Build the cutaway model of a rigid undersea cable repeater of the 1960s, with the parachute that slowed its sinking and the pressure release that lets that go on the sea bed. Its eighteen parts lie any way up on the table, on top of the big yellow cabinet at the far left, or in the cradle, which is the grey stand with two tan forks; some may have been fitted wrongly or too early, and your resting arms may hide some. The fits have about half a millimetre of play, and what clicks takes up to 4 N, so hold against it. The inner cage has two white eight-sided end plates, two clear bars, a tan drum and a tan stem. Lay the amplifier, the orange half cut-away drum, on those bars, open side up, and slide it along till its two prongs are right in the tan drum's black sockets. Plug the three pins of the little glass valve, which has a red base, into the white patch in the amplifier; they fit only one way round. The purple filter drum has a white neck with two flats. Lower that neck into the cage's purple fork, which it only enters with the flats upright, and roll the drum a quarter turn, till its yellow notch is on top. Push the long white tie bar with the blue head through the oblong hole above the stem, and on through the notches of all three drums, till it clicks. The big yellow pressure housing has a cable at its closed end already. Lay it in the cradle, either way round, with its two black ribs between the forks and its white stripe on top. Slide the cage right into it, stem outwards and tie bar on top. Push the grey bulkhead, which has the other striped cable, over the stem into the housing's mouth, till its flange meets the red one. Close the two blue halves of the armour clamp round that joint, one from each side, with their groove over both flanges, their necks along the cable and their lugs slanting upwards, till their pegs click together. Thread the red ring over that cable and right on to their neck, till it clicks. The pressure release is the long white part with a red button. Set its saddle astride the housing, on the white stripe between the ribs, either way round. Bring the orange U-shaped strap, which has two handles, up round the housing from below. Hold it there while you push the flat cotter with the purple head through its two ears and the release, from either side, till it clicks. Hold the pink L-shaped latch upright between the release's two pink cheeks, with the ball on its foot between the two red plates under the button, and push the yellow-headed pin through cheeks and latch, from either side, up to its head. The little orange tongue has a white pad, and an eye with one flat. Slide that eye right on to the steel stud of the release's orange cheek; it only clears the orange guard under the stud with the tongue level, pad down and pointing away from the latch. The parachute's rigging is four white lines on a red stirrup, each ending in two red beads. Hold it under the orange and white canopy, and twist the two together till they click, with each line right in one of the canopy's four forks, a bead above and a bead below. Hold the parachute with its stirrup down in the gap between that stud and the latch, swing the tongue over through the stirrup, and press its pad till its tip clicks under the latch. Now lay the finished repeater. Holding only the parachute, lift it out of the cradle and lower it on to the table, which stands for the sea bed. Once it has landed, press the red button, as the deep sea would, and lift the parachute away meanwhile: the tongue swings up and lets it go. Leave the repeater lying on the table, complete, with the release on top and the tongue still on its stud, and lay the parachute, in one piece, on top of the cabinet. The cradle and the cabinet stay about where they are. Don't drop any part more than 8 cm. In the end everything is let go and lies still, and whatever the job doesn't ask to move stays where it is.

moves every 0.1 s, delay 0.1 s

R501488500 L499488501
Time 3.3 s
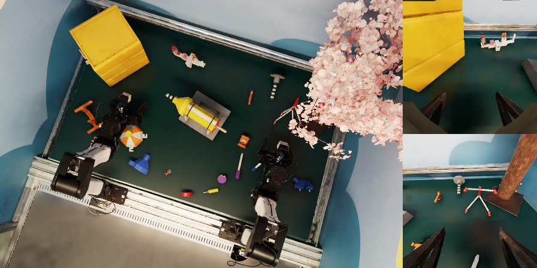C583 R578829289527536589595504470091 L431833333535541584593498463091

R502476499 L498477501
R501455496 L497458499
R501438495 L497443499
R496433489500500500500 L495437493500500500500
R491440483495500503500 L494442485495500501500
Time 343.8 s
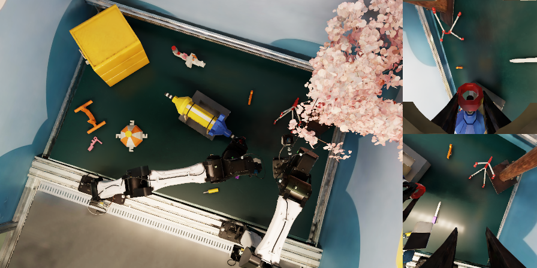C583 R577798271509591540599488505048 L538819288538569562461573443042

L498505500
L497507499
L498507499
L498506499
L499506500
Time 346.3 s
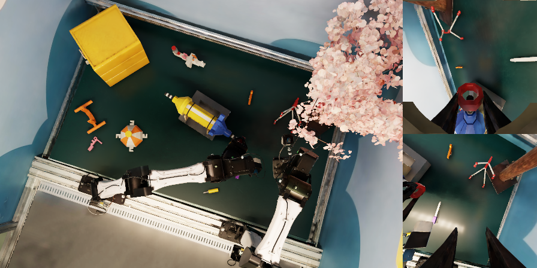C583 R577798271509591540599488505048 L538820289537569562460572443042

L487500509
L488488510
L484483511
L484484511
L482485513
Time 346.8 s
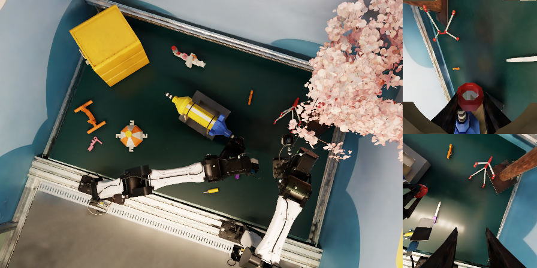C583 R577798271509591540599488505048 L537824289540569561460573444042

L479485515500497502490
L477485517501497502490
L474485518501497503490
L474485519501496503490
L475485519501495504490
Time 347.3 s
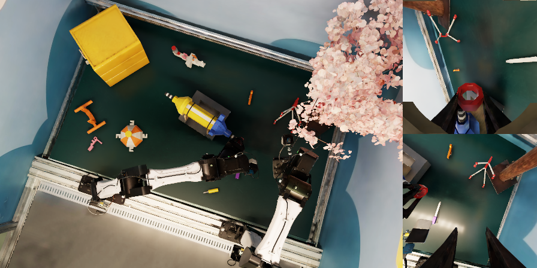C583 R577798271509591540599488505048 L537824288544568559460573444042

L475485519502494504490
L474485519502494505490
L474486519502493505490
L474486518502493505490
L474485518502493505490
L474485519502493505490
L474485519502493505490
L483491512501496503490
L490495507501498502490
L494499504500499502490
L490497507500498503490
L487495509500497504490
L484493511501496504490
L482491512501496505490
L482492512501496505490
L480490514501495505490
L477489515501494506490
L476488516501494506490
L475486518502493506490
L473484519502493506490
L472484520502493506490
L472484520502493506490
L472484519502493506490
L472484519502493506490
L472484520502493506490
L472484519502493506490
L472484519502493506490
L472484519502493506490
L472484519502493506490
L483491512501496504490
L494499504500499502490
L495499504
L491498506500498503490
L488496508501497503490
L485495510501497504490
L483493511501496504490
L481492513501495505490
L479491514501495505490
L476489516501494505490
L474488518502493506490
L472486519502493506490
L470484521502492507490
L468484522502492506490
L465484524502492506490
L462484526502492506490
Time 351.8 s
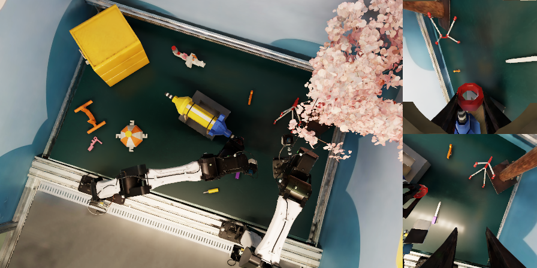C583 R577798271509591540599488505048 L537824288545569557460573445042

L460485528503492507490
L460485531503491506490
L459484533504491506490
L458484535504490506490
L457484537504489507490
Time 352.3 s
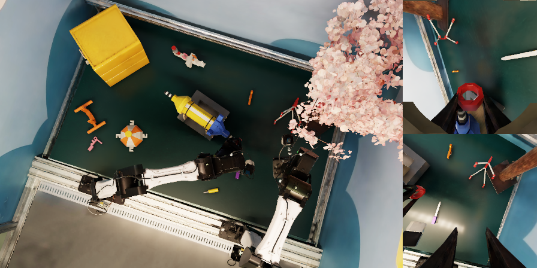C583 R577798271509591540599488505048 L535824287547570555458572444042

L457485540505488507490
L457485542506486508490
L455486544507485509490
L454486546507484509490
L451487547508483510490
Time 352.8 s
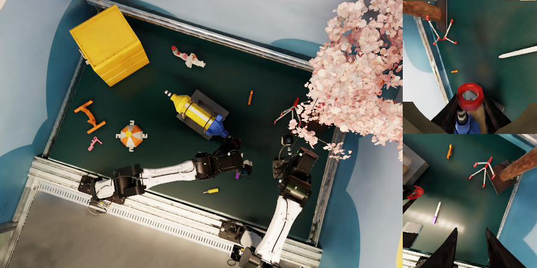C583 R577798271509591540599488505048 L534824287547570553457571444042

L449487549508483511490
L450487549508483511490
L450487548508483511490
L451487548508483510490
L452487547508483510490
L452487547508483510490
L452487547508483510490
L452487547508483510490
L452487547508483510490
L452487547508483510490
L452487547508483510490
L457488543507484509490
L462490538506486508490
L466491533506488507490
L471493529505490506490
L475494525504491505490
L479496520503493505490
L483498516502494504490
L486499514502495504490
L488499512502496503490
L490500510501497503490
L492500508501498502490
L494501506
L496502504500499502490
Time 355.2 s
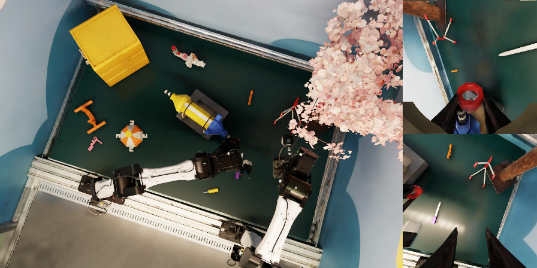C583 R577798271509591540599488505048 L533824288547571553456571445042

L496502504
L497502502
L498502500
L498501501
L498500501
L498501501
L498501501
L498500501
L498501501
L498500501
L498500500
L498500500
L498500501
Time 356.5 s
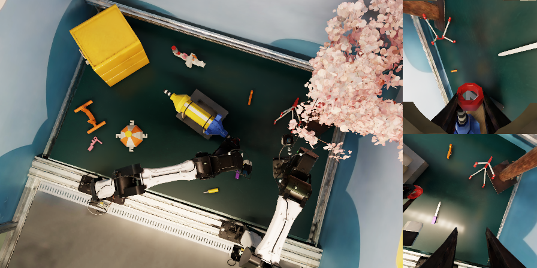C583 R577798271509591540599488505048 L533824288546571553455570445042

L498500501
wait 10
L504501497
L508501494
L509502494
L508496495501499500490
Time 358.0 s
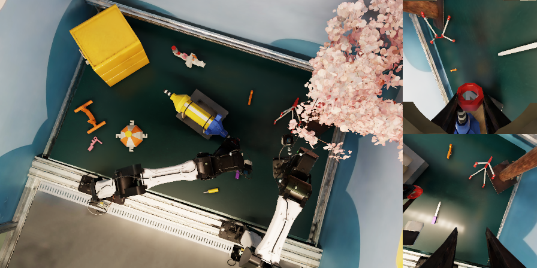C583 R577798271509591540599488505048 L533824288544572554455570444042

L508489495503498500490
L506485496503497500490
L505482499504496500490
L505483499503498498490
L507486499502499496490
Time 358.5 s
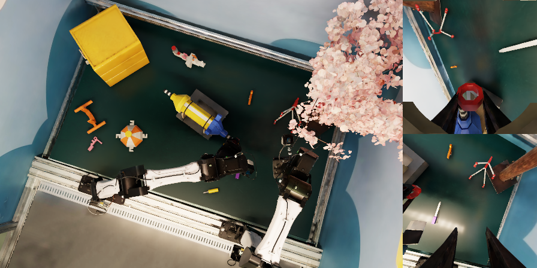C583 R577798271509591540599488505048 L533823288537572558453569445042

L507490499502500496490
L507490500502500495490
L508490500502500495490
L508490500502500495490
L507490500502500495490
L507491500501500496490
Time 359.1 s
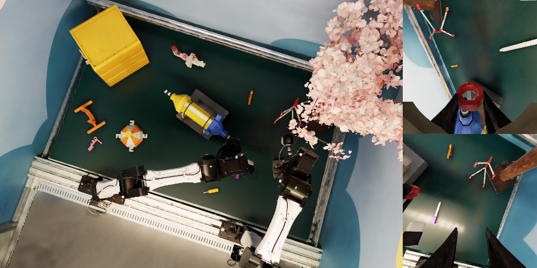C583 R577798271509591540599488505048 L532822287536572559453569445042

L507491500500500496490
L507493499500501496490
L506495497499502497490
L505499496498502498490
L504500496
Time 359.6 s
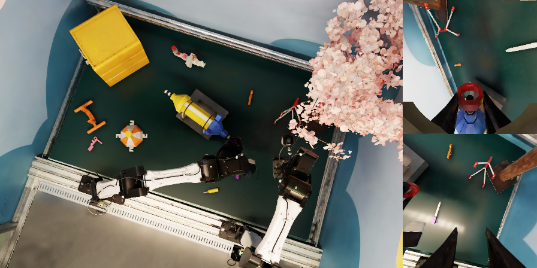C583 R577798271509591540599488505048 L533820288537569562456572446042

L503500496
L503500497
L502499497
L502499498
hold
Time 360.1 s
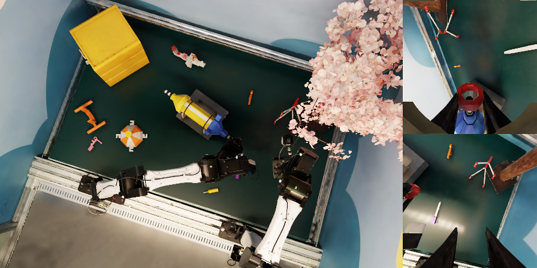C583 R577798271509591540599488505048 L534820288538570560456571445042

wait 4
L497499502
L495498504
L495498504
L495498503
L494498503
L494498503
L494498503
L494498503
L495498502
L496496501
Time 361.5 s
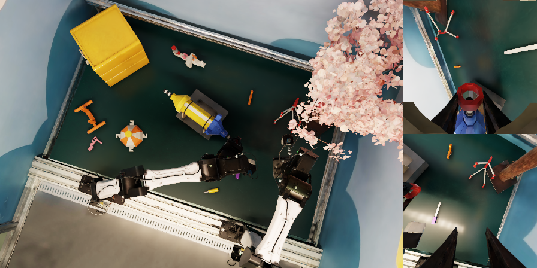C583 R577798271509591540599488505048 L534820288539570560455571445042

L498495500
L499495500
L500498500
hold
L500502500
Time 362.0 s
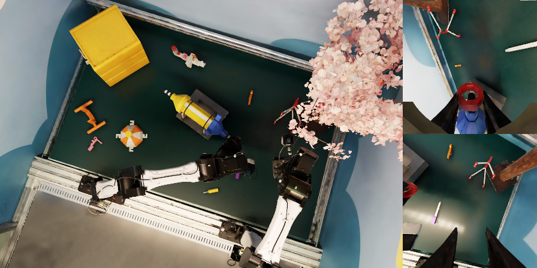C583 R577798271509591540599488505048 L533819288539570560456571446042

L500502500
L500502500
L500502500
L500502500
L500502500
L500502500
L500502500
L500502500
L500502500
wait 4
L499503501
L498503502
L498503502
L498501502
hold
L500497500
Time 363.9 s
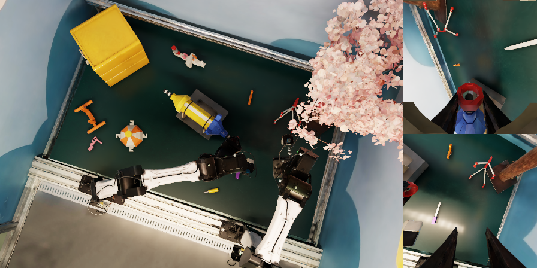C583 R577798271509591540599488505048 L532820289538571560455571445042

L501497500
L501496500
L501497500
L500497500
L500497500
L500497500
L500498500
L500498500
L500498500
L500498500
L500498500
L500498500
L500498500
hold
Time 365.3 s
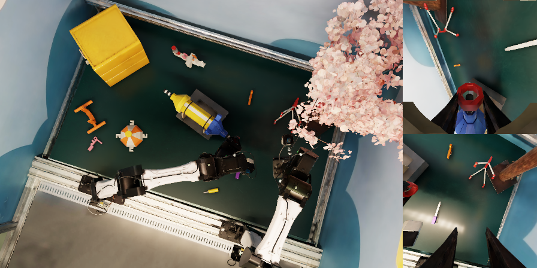C583 R577798271509591540599488505048 L532820289539570560455571445042

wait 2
L497500501
L495499503
L495500503
L498499502
hold
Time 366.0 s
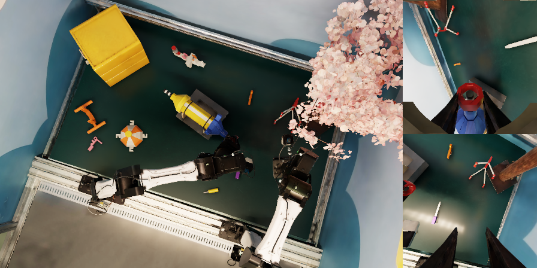C583 R577798271509591540599488505048 L531819289539570560455571445042

L501502500
L501502500
L501502500
L501502500
L500502500
L500502500
L500502500
L500503500
L500503500
L500503500
L500503500
L499503500
L499502500
L499502500
hold
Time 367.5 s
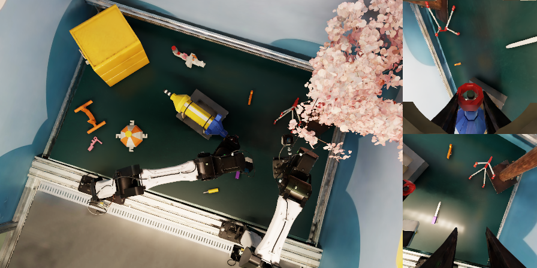C583 R577798271509591540599488505048 L531819290539570560456571446042

hold
L498501502
L495502503
L495501503
L494498504
L494494505
L494494505
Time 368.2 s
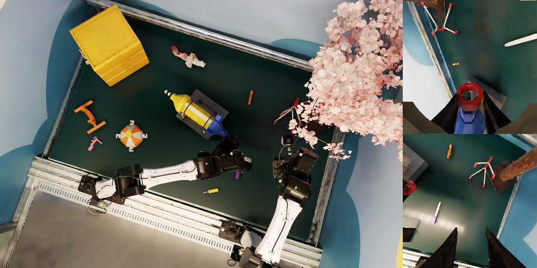C583 R577798271509591540599488505048 L530821290539570560455571445042

L496494504
L497494502
L498494500
L498494500
L498494500
L498494500
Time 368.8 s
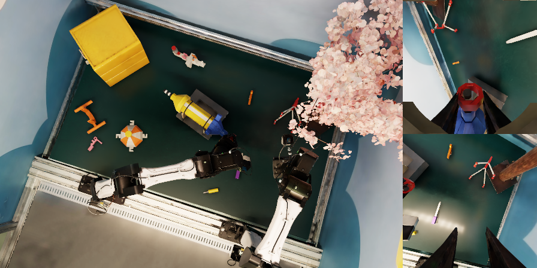C583 R577798271509591540599488505048 L529821291538570560455571445042

L499494500
L499496500
hold
hold
hold
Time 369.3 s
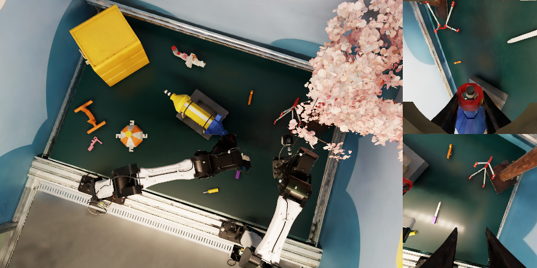C583 R577798271509591540599488505048 L529819291539570560456571446042

hold
L497501502
L495502504
L495501504
L495500504
L496498504
L497497503
L501496502
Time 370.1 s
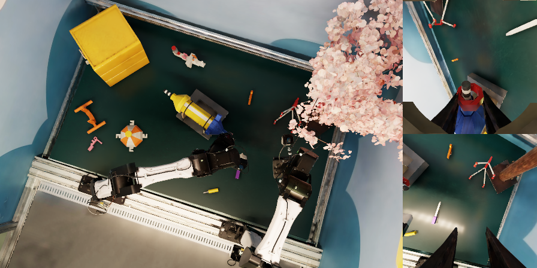C583 R577798271509591540599488505048 L526820293537571559454570445042

L504496501
L504497501
L504498501
L504497501
L503498501
L502499501
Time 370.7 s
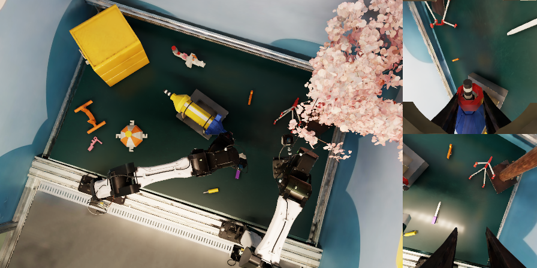C583 R577798271509591540599488505048 L526820293538571559455570445042

hold
hold
hold
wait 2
L498499501500501499490
L497498502499502497490
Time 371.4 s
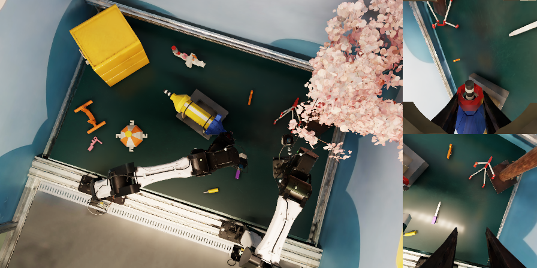C583 R577798271509591540599488505048 L526820293539570560456571445042

L498498502499502498490
L501496502
L502498501
L502500499
L502500499
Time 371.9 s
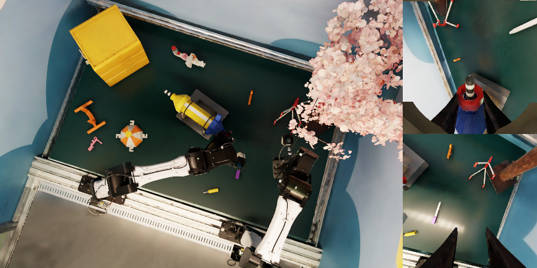C583 R577798271509591540599488505048 L525819294541570559456571445042

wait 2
L499500501
L498500502
L498500502
L497500502
L497500502
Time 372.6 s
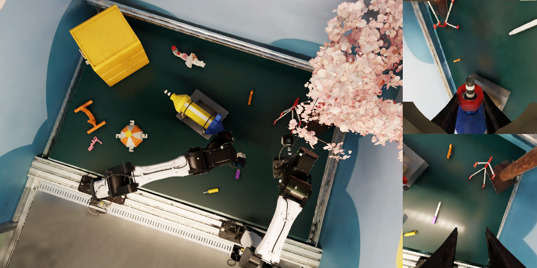C583 R577798271509591540599488505048 L525819294542570558456571446042

L498499501
L498499501
L498499501
L498499501
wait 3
L497501502
L494501504
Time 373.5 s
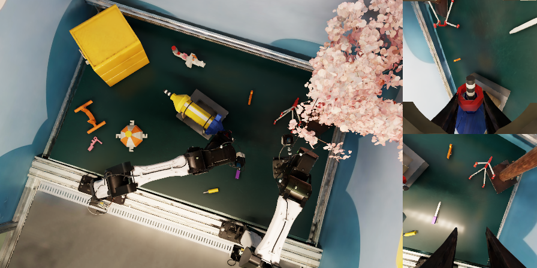C583 R577798271509591540599488505048 L525819295542570558456571446042

L495501504
L497500503
L498500503
L498500503
L498500502
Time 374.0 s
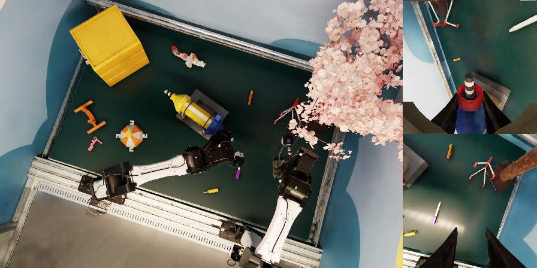C583 R577798271509591540599488505048 L524819295542570558456571446042

L498500502
L498500502
L498500502
L498500502
L498500502
L498500502
L498500502
L498500502
L498500502
L498500502
L498500501
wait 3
L501500498
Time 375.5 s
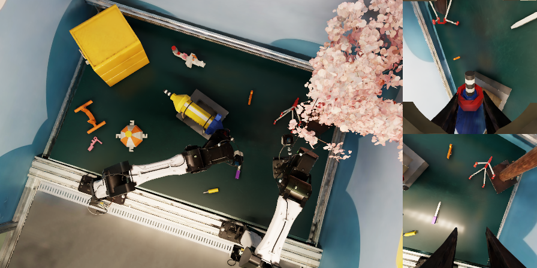C583 R577798271509591540599488505048 L523819296541570558456571445042

L501500498
L501500498
L501500498
L501500498
L501500498
hold
L499501501
L496501503
L495501504
L496500504
L498501504
L500501503
hold
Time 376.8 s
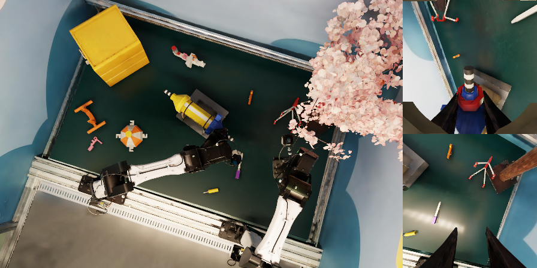C583 R577798271509591540599488505048 L521819297541570559456571446042

L502501501
hold
L502500501
L502500500
L502500500
L503500499
L503500499
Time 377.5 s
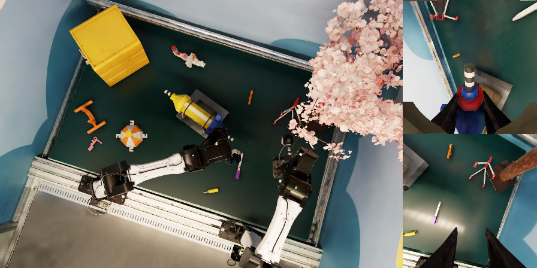C583 R577798271509591540599488505048 L521819297540570559456571446042

L502500499
L502500499
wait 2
L499500502501499500490
L497501504
L495501505501498501490
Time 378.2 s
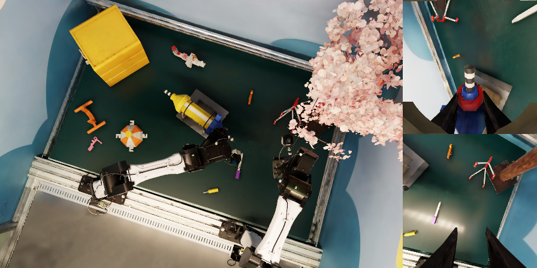C583 R577798271509591540599488505048 L521819297541570558456571446042

L493502507502497502490
L494502506501497502490
L494502506501498502490
L494502506501497502490
L494502506501497502490
L495502505501498502490
L494502505501498502490
L495502505501498502490
L495502505501498502490
L495502504501498502490
L495502504501498502490
L495502504501498502490
L495502504
L496502504
L496502504
L496502503
L496502503
L496502503
L496502503
L496501503
L496501503
L495502504
L494502505501498502490
L494502505502497502490
L493502506502497503490
L493502506502497503490
L493502506502497503490
L493502506502497503490
L493502506502497503490
L493502506502497503490
L493502506502497503490
L493502506502497503490
L493502506502497503490
L492502507502497503490
L492502507502497503490
L492502507502497503490
L491502508502497503490
L491502507502497503490
L492503507502497503490
L491502507502497503490
L491502507502497503490
L491502507502497503490
L491503507502497503490
L492503507502497503490
L491503507502497503490
L491503508502497503490
L491503508502496503490
L490503509502496503490
L490503509502496504490
L490503509502496504490
L490503509502496504490
L490503509502496504490
L490503509502496504490
L490503509502496504490
L490503509502496504490
L490503509502496504490
L490503509502496504490
L493502507502497503490
L495502505501498502490
L497502503501499501490
L499502501500500501490
L500501501
L500502501500500501522
L499502501500500501522
L500501501500500501520
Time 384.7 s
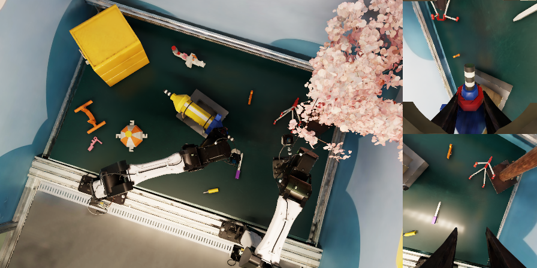C583 R577798271509591540599488505048 L519819299539570560456571445052

L508501492498504498500
L508500492498504498500
L509500492498504498500
L508500492499504498500
L508500493499504498500
L508500493499503498500
L508500493498503498500
L507500494498503498500
